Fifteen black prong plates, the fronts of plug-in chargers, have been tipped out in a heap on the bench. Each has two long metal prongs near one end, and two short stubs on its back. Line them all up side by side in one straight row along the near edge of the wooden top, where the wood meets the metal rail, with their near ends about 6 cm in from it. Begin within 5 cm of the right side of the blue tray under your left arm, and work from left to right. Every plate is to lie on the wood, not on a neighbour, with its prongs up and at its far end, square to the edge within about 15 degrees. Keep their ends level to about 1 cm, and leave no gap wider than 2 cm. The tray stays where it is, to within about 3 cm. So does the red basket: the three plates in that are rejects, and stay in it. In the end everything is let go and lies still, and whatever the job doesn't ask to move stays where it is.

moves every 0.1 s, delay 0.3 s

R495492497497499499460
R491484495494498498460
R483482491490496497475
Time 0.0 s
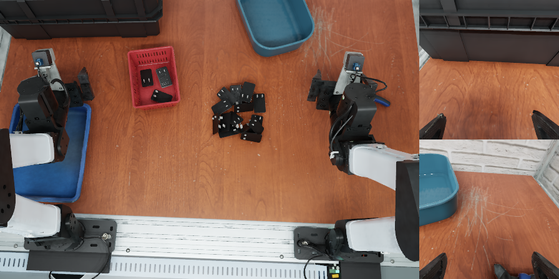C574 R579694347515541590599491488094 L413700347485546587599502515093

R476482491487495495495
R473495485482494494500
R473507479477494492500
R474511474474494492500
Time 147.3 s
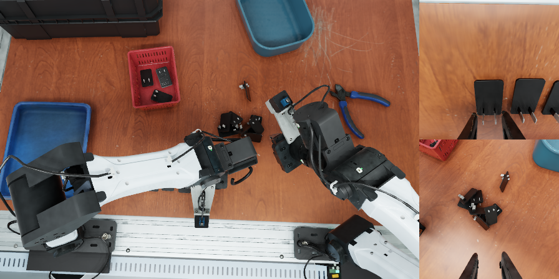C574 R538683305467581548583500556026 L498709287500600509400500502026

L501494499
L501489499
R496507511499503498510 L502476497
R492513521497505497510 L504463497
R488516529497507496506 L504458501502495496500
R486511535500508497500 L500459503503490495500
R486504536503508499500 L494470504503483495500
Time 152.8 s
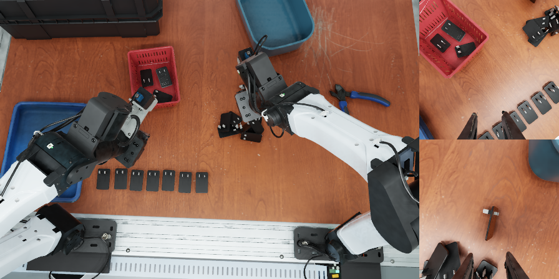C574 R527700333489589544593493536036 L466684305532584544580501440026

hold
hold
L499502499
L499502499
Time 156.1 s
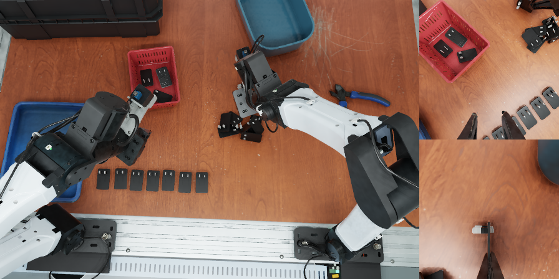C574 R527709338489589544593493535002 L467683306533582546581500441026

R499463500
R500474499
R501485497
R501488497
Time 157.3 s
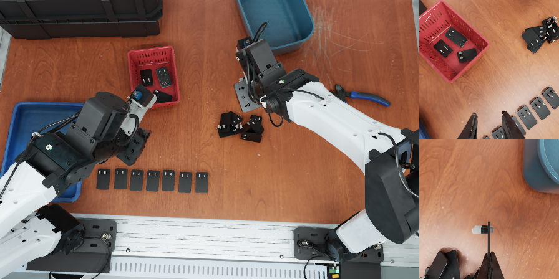C574 R526697338489589544593493536002 L467683306533582546581500441026

R501502500
R501502500
R501502500
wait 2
R500502500
hold
R499499494501503507500 L514497505493499495512
R497496488503505514500 L528493510487497490512
R496494482504507521500 L541487515483495486506
R493490482505508526500 L548479517482493483500
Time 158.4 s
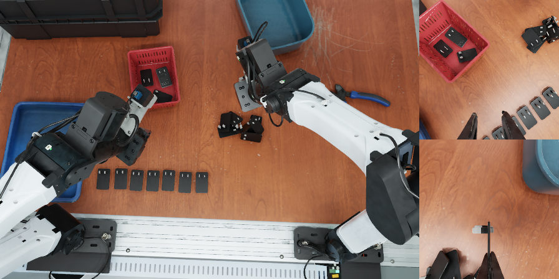C574 R526697338489589544593494536002 L467683306533582546581500441028

R489487486505508529500 L548476515481492482500
R487486487505507530500 L547478512480492482500
R487486487504507530500 L543482510479493484500
R487486487503506530500 L540484507479493486500
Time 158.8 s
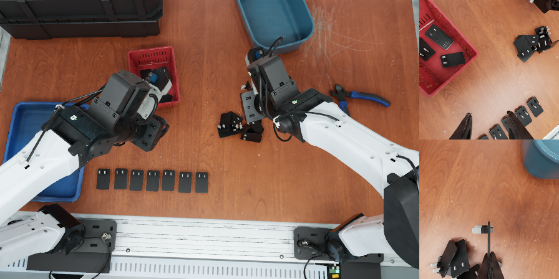C574 R527696331479585548595507530002 L477683311537587533584484447037

R488485487502506531500 L538484506479494488500
R488485487502506531500 L536484505480494489500
R489484486501505531500 L534485505480494490500
R488483486501504532500 L532487504481495491500
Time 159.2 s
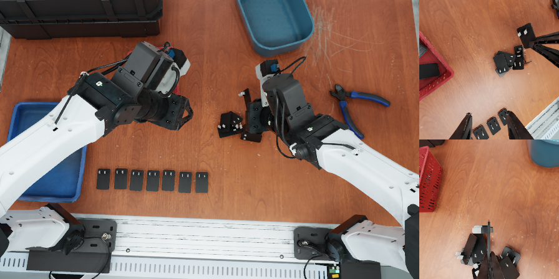C574 R525694325462576553592530524002 L489679316546587520584465459037

R488482487500503531500 L530488503481495492500
R489481487500502531500 L528488502482496492500
R489481487500501530500 L526489501483496493500
R490481488500501528500 L524490500484497494500
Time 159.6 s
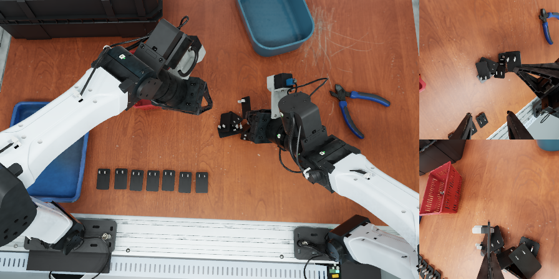C574 R524692319447564556583553518002 L499677320551586508584453472037

R491482492501500521500 L518492498488498495500
R493484497502499515500 L516494497489498496500
R495486500503499510500 L515495497490498496500
R497491500502499506500 L516495499491499496500
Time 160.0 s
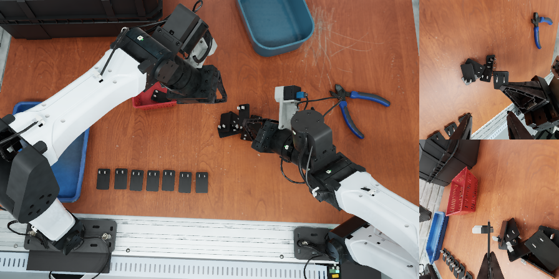C574 R522690314435551556568572514002 L506675322555584498582446482037

R499495499502499504500 L513495499493499496500
R499496499502499503500 L511497498494500497500
R500497499502499502500 L510498497496500497500
R500498499 L511500498497501497500
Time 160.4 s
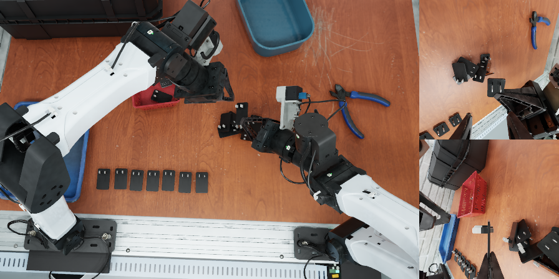C574 R520687314431545557562577514002 L510676322556583493582444489037

L511501499498501497500
L509500500498500497500
L508499501499500497500
L506497500
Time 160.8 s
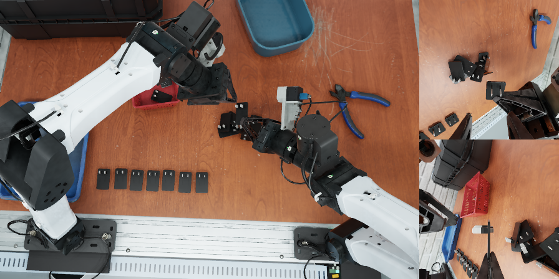C574 R520687314430542557560578516002 L511677321556582491582443491037

L505498500
L505498499
L504498499
L504498499
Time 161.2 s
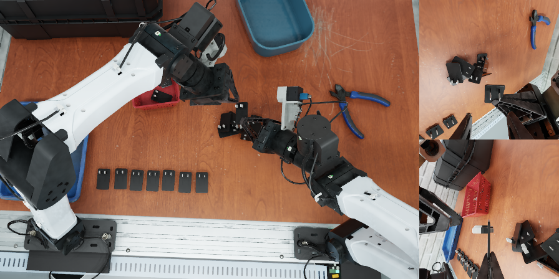C574 R520686314430542557560579516002 L512677321557582492582443491037

L503499499
L502499500
L502499501
hold
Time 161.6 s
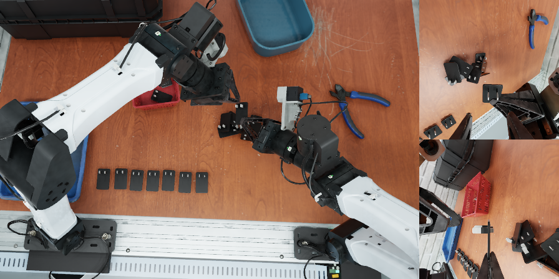C574 R520686314430542557560579516002 L513677321558581491581442491037

L501499501
L501498501
L501497501
L500497501
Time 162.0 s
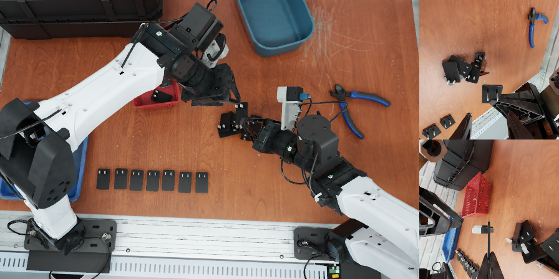C574 R520686314430542557560579516002 L513677321558581490581441492037

L500498501
hold
hold
hold
L504504500
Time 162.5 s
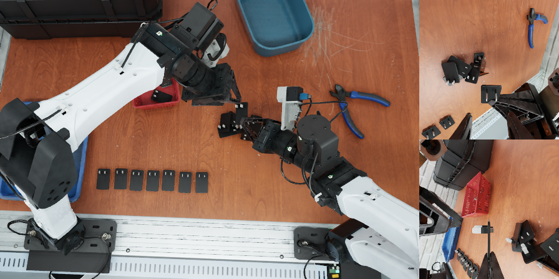C574 R520686314430542557560578516002 L514677321558581490580441491037

L507507500
L509510500501501501500
L508513500
L506513501
L505512502
L503509502
L503510502
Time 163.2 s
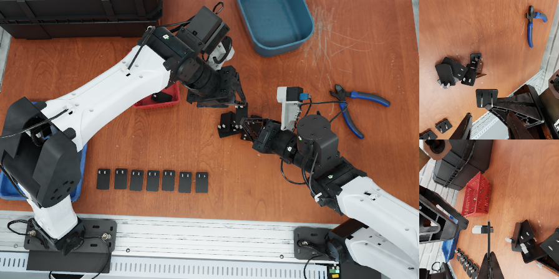C574 R520687314430542557560578516002 L516678320558580489580441490037

L503511501502499502500
L502512501
L501513501
L498513500
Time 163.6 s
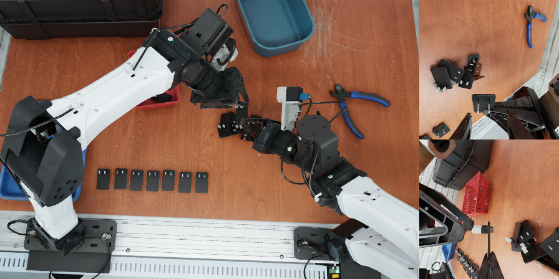C574 R520687314430542557560578516002 L518679320559580490579440490037

L497513500
L497513500
L497513499
L497513500500500503494
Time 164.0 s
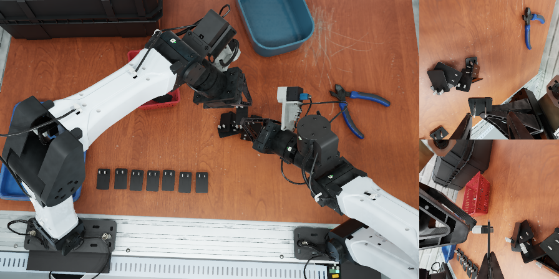C574 R520687314430542557560578516002 L520679321560580491579440489037

L496512499499500503494
L496508499499500502489
L497504499500500501489
L498501500500500500489
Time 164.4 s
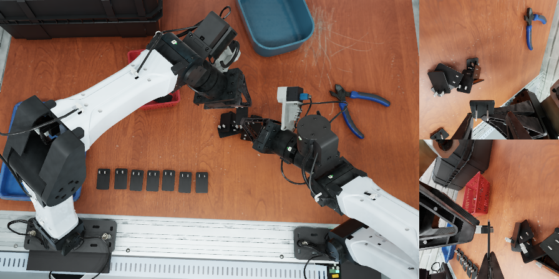C574 R520687314430542557560578516002 L520681321559580491580440489033

L499499501500500500489
L500497501500500500489
L500497501500500500492
L500498500500500500492
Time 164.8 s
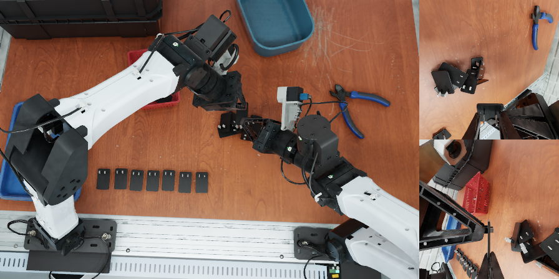C574 R520687314430542557560578516002 L519683320558581491581442490017

L500498500500500500495
L500498500500500500495
L500498500500500500504
L500498500
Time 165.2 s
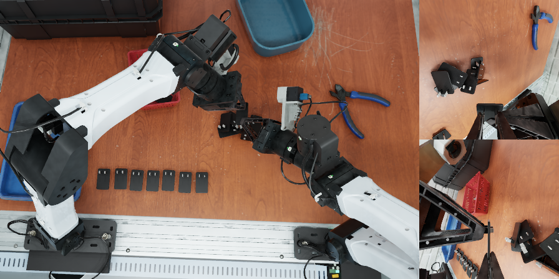C574 R520687314430542557560578516002 L519683320558581491581442490014

L500498500
L500498500
L500498500
L500498500
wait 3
R500500500499500500516
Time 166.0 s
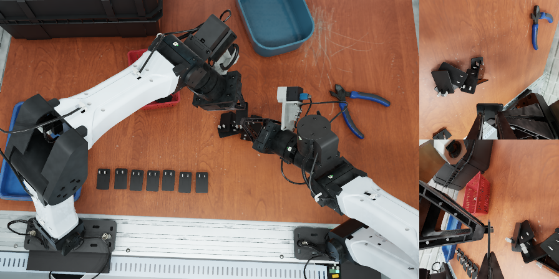C574 R520687314430542557560578516001 L519683320557581491581442489014

R500500500499500500516
R500500500499500500512
hold
R499498501
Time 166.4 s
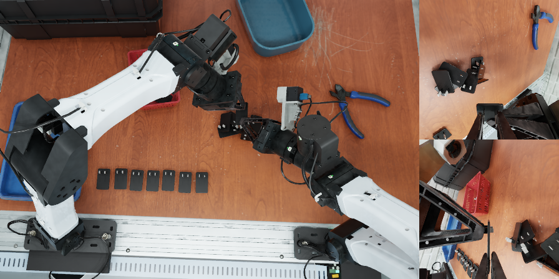C574 R520687314430542557560578516010 L519683320557582491581442490014

R499498501
R504495498
R508493495
R518487487 L499498502
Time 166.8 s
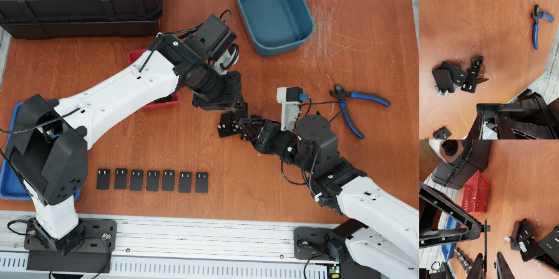C574 R520687314430543557560578515016 L519683320557582490581442490014

R526486479 L497496503
R523495478498498499500 L497496503
R521504479496497493500 L492494491500500504500
R521513481494497488500 L486493480498500508500
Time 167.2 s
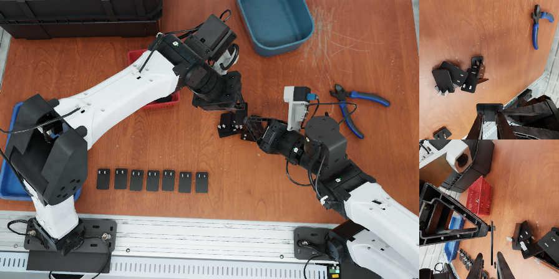C574 R524682313430540560559579517016 L519683320557582490581442490014

R526515488495499482500 L485499468497500514500
R527507497499500478500 L486504460497499518500
R526502504501499476500 L488511456496499520500
R528504507501499474500 L486517457495497521500
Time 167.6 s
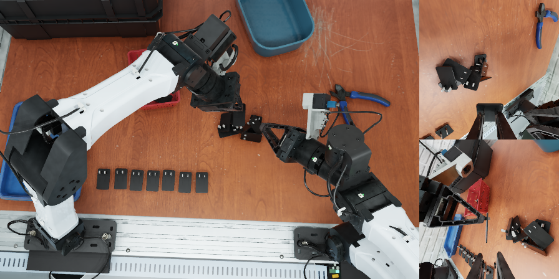C574 R532680308433543561563576516016 L517683319554584490583445491014

R530508509500500472500 L482519462496495522500
R530510509499499472500 L480520465496495522500
R529508509499499472500 L481520466496495521500
R529506510500499473500 L481521467496495520500
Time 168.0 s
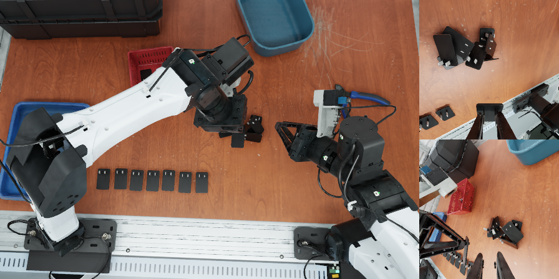C574 R540679310444554562577561517016 L517685306540591487591459490014

R528504509500498475500 L481523470497495520500
R527502510500498476500 L481525471497495521500
R526502509499498478500 L481527474496496520500
R524502509499498479500 L481529476496496520500
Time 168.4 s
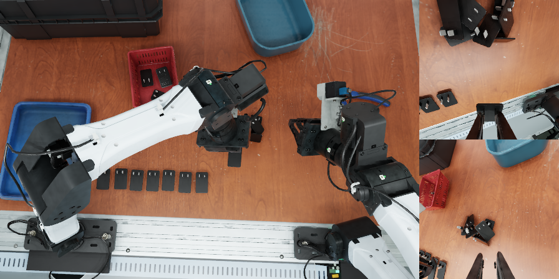C574 R548682312459568560590540516016 L516688296526595486596472492014

R524501509499499480500 L482528480497496519500
R523501508499499481500 L482527482498496519500
R521500508498499482500 L484527488498497515500
R521499508498499483500 L486526493499497512500
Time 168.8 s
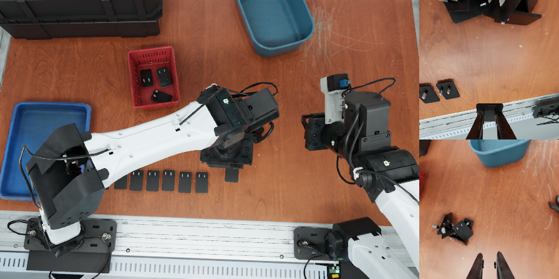C574 R555683315473576559596521517016 L515693289514598484599485494014

R515499506498499487500 L487525497500498509500
R510498504499500492500 L487524497500498507500
R506498502500500495500 L487522496499499507500
R504497502 L486520497499499507500
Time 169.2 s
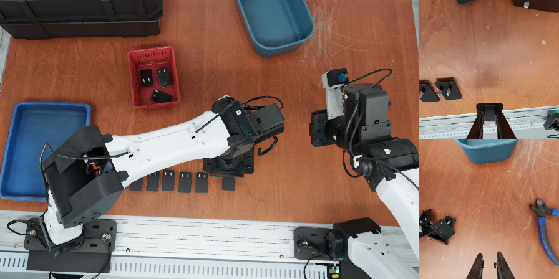C574 R561683317485581557598505519016 L514699286505598483600494496014

R502497502 L485518498499499506500
R502497502 L482518498499499506500
R501497502 L480518498499499506500
R501498502 L481516498500499506500
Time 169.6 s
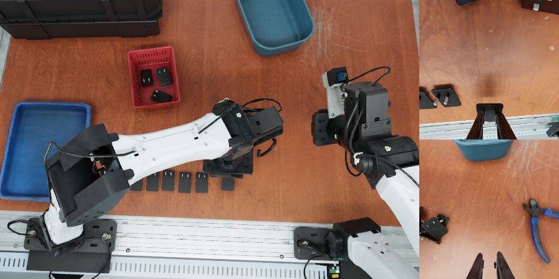C574 R562684317488582557598501519016 L514702286505599484600494497014

L484512499500499505500
L486509500500499505500
L487506500500499505500
L486506500500499505500
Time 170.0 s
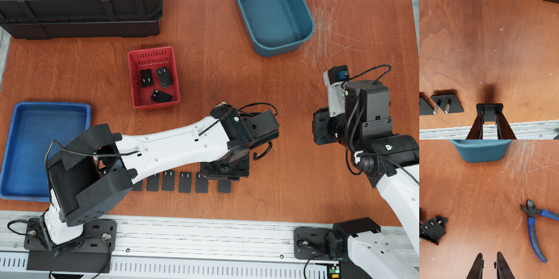C574 R563683318489581557598500519016 L512706285503598483600496497014

L486506500500499505500
L485506500500499505500
L487505499500499505500
L491502500500500503500
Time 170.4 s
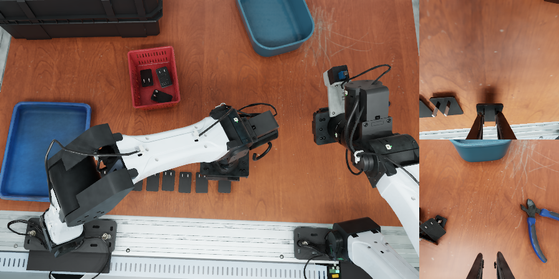C574 R563683318490582557598500519016 L512706285504599483600496497014

L495499500
L496499499
L497499498
L498499499
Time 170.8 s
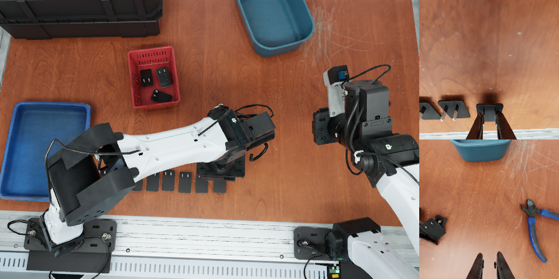C574 R563683318490582557598500519016 L510708286501599484600499497014

L500498499
L501498500
L501498500
L501498500
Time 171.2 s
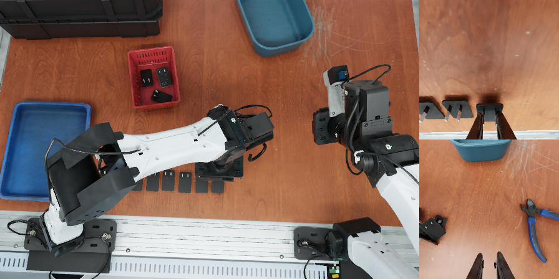C574 R563683318490582557598500519016 L509708285499599483600500497014

L501498500
L501498500
L501498500
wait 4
L501500500500500500514
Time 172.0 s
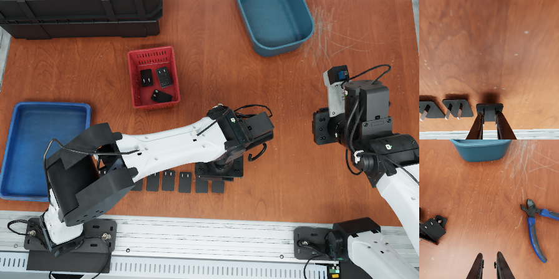C574 R563683318490582557598500519016 L509708286499599484600500497014

L501500500499500500512
L501500500499500500508
hold
hold
hold
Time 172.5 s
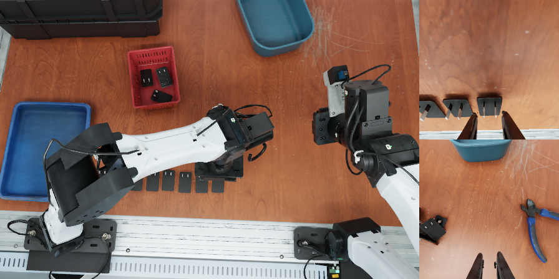C574 R563683318490582557598500519016 L508708285499599483600500497026

L502495501
L501490501
L501478503
L500467503
L499464509501500496500
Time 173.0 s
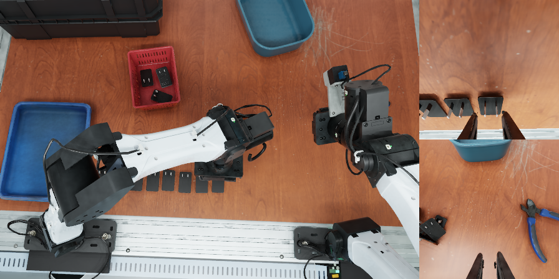C574 R563683318490582557598500519016 L508707286499599483600501497026

L497466513501500493500
L494479521501500489521
L495491527501501486521
L497500529502502484511
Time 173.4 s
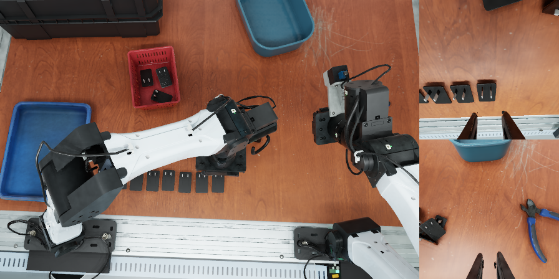C574 R563683318490582557598500519016 L509699288501599484600498497026

L499506527502503483500
L503507525503504482500
L506505525504504481500
L508503525504504481500
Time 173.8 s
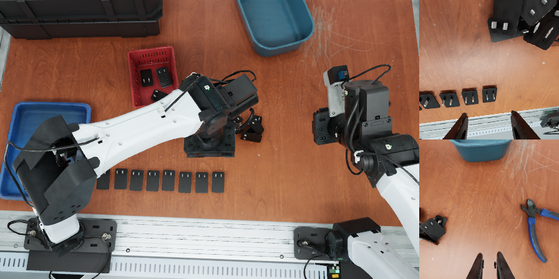C574 R563683318490582557598500519016 L505695297513598485599487500046

L509502525504504481500
L508501524504503482500
L508501521504503484500
L508500514504503487500
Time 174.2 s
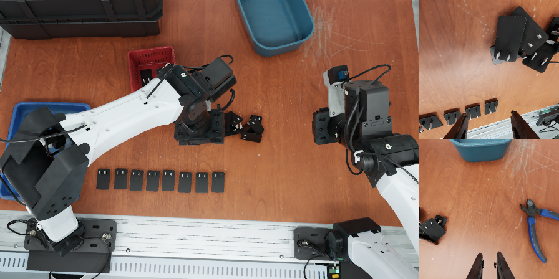C574 R563683318490582557598500519016 L503697305526595486596473500046

L509499512504503488500
L508500510503503489500
L506500510503503490500
L505500509503502491500
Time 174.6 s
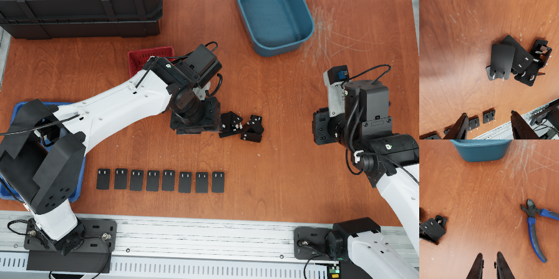C574 R563683318490582557598500519016 L503698311537592488593462499046

L505501507502502492500
L505502507502502492500
L505501509502502492500
L505503508502502492500
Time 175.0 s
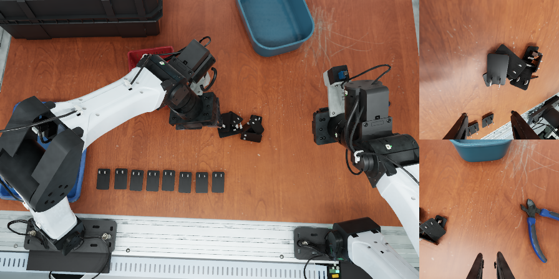C574 R563683318490582557598500519016 L503698314543589489590456497046

L505503505502502494500
L505504501501502495500
L505504500501502496500
L505504500500501497500
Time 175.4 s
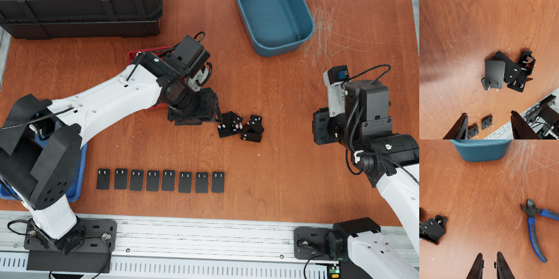C574 R563683318490582557598500519016 L503698317548587490588452496046

L505504500500501497500
L504504500
L502504500
L501504499
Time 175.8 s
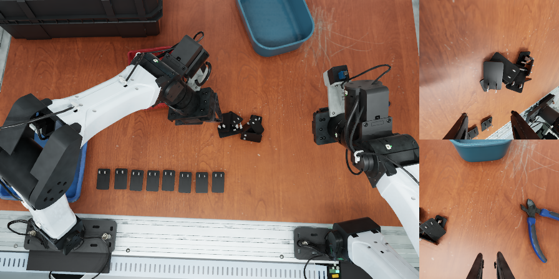C574 R563683318490582557598500519016 L504698317549586490587450495046

L501503500
L500503500
L499503499
L499502499
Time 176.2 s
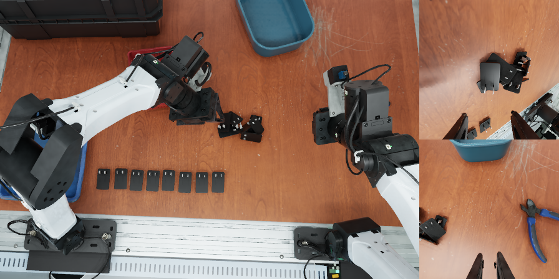C574 R563683318490582557598500519016 L505698317551585490585448495046

hold
hold
L505508498
L511516496
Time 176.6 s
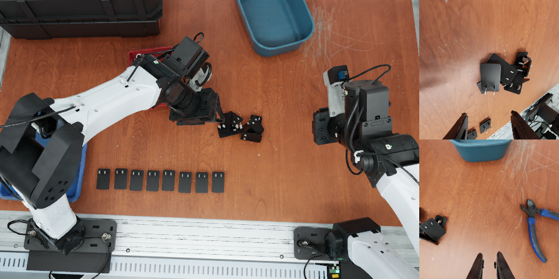C574 R563683318490582557598500519016 L505699317551585490585448495046

L515520496
L515519497
L515514498
L513510500
L510507501
L508506501
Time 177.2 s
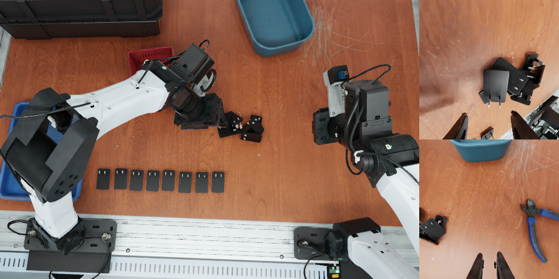C574 R563683318490582557598500519016 L507705316550586488586449495046

L505504500
L504502500
L503501499
L502501499
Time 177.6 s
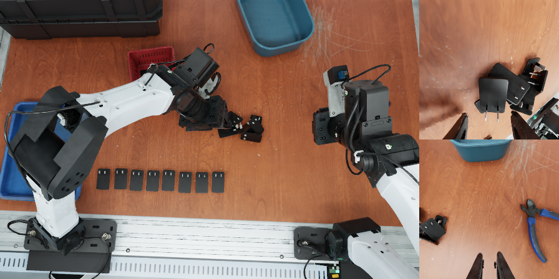C574 R563683318490582557598500519016 L510707316551585489585448495046

L502502499501499501494
L502501499501500501494
L502501499501500502489
L501500501501500501489
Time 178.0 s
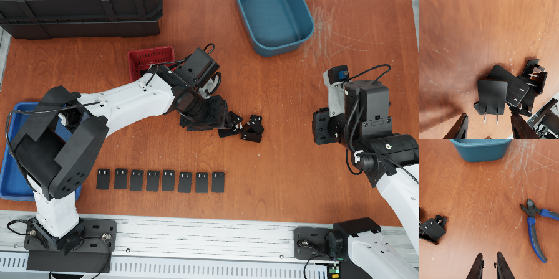C574 R563683318490582557598500519016 L510707316552585489585447495045

L500500501501499501489
L500500502500499500489
L500499502500500500489
L501499501500500500489
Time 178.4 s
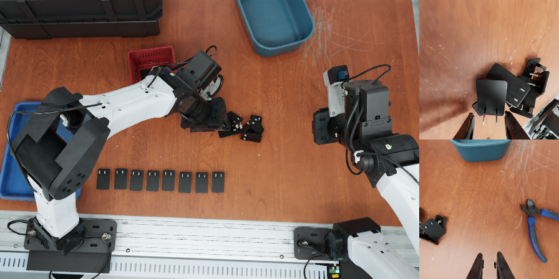C574 R563683318490582557598500519016 L510708316551585490586448495030

L501499501500500500489
L500499501500500500491
L499500501500500500492
L499500501500500500495
